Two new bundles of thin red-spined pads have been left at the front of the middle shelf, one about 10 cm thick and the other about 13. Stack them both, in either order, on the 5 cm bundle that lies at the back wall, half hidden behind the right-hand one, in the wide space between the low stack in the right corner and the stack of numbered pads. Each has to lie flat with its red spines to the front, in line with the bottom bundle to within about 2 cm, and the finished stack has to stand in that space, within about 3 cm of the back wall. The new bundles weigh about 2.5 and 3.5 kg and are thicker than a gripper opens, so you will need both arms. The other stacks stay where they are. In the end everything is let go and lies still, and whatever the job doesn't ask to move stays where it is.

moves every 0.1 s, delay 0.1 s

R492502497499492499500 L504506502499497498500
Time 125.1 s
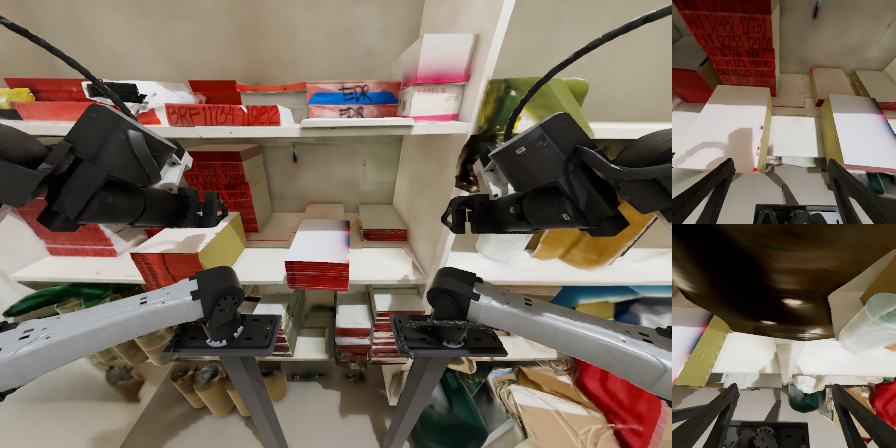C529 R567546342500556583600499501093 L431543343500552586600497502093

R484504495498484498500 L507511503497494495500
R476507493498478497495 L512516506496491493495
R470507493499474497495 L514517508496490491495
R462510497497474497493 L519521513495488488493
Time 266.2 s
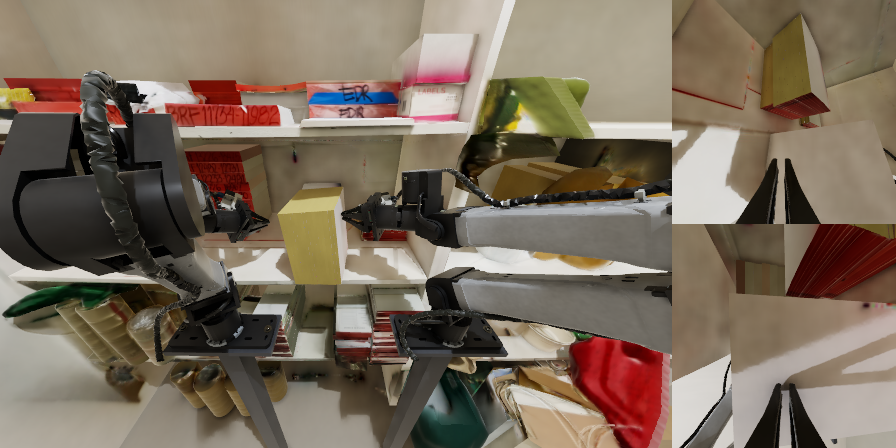C529 R505554364414521547523597498010 L451569379560541568554416503009

R514526510493510495500 L509475517497501481500
R513526509493510495500 L505472516504501489500
R512525509493510495500 L501470516510502495500
R512524509493509495500 L499468515514503500500
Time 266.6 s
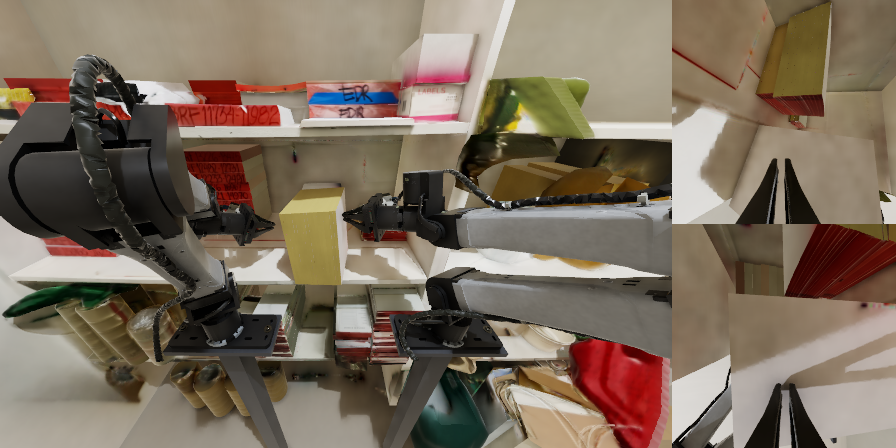C529 R505555364415521548523597497010 L453571380565540565537409519009

R511524509494509495500 L499468515516504502500
R511524509494509495500 L499469514516504503500
R511524509494509495500 L499469514516504503500
R511524509494509495500 L499473512515504503500
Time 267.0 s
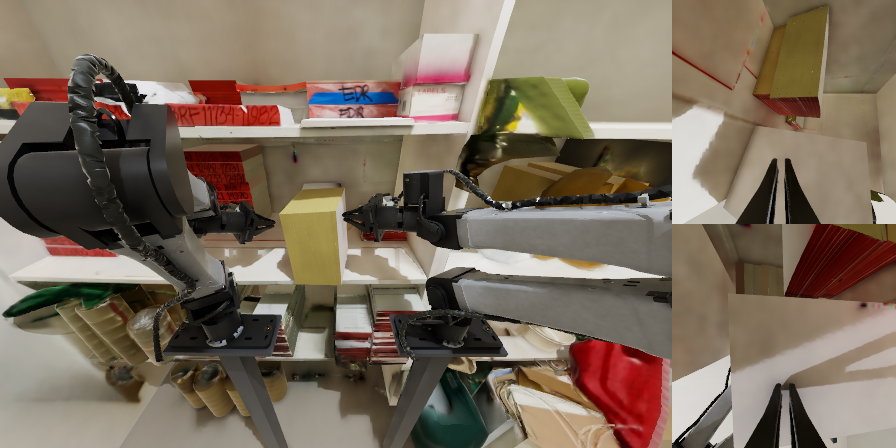C529 R505555364415521548523597497010 L453568381566538565536408516009

R511524509494509495500 L499480509512503503500
R511524509494509495500 L499488505508502503500
R511524509494509495500 L499493503505501502500
R511524509494509495500 L499497502503500502500
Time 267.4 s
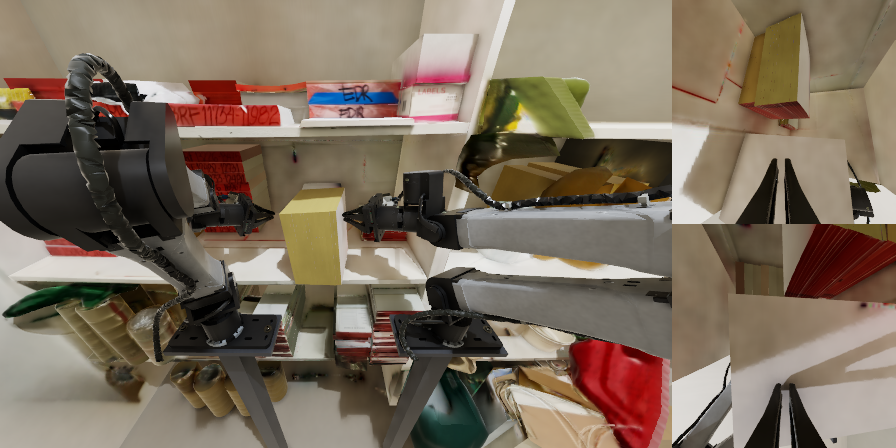C529 R505555364415521548523597497010 L453563383567532567538408506009

R511524509494509495500
R511524509494509495500
R511524509494509495500 L500503499
R511524509494509495500 L500503499
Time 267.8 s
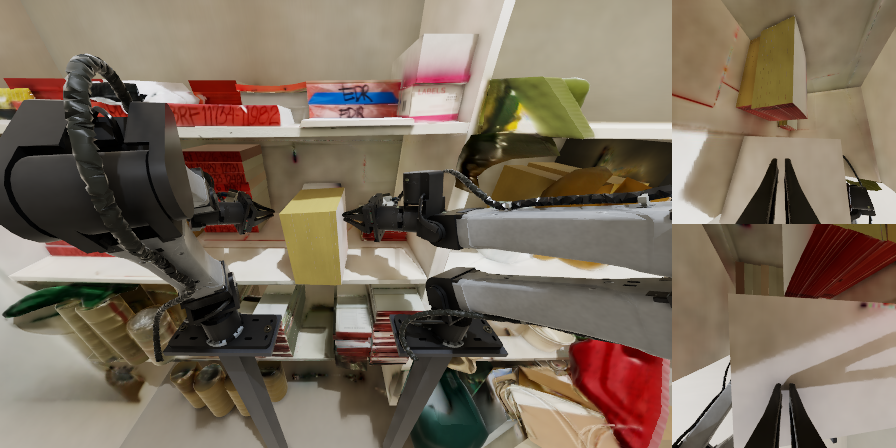C529 R505555364415521548523597497010 L453562384567531567539408504009

R511524509494509495500 L500503499
R511524509494509495500 L499503499
R511524509494509495500 L499504499
R511524509494509495500 L499504499
R511524509494509495500 L499503499
